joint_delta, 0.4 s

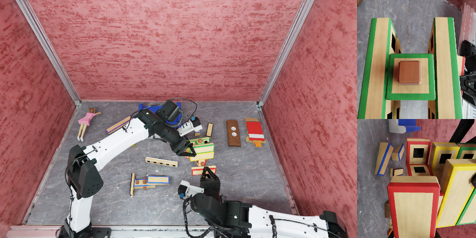R joints 74 41 21 -20 66 -55, 197 -172 175, 97 6 -25, 25 5 97, 31. L joints -44 117 113 -57 38 10, 276 -113 212, -15 -70 -70, -87 -24 44, 62. Camera -126 -62 893, 64 0 -77, 0 -100 0

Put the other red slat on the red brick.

R498491504523499501469 L500500500500500500459
